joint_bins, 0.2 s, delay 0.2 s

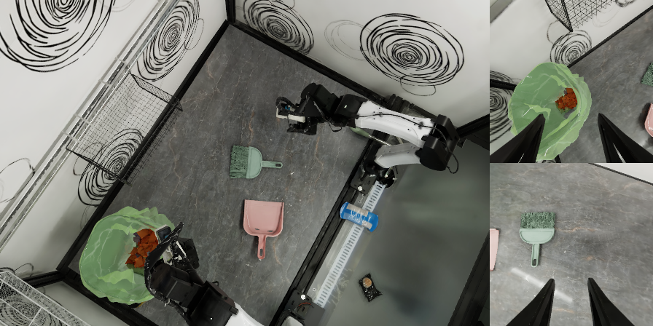R joints 0 75 51 -34 -14 -20, 325 -262 144, 51 24 -82, 42 -91 -1, 46. L joints -3 92 101 -52 6 33, 436 269 333, 72 -15 -68, -48 -81 -33, 75. Camera 282 127 1224, 10 -17 -98, -86 -51 0

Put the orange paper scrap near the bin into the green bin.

128 128 128 128 128 128 128 116 122 119 119 122 112 211
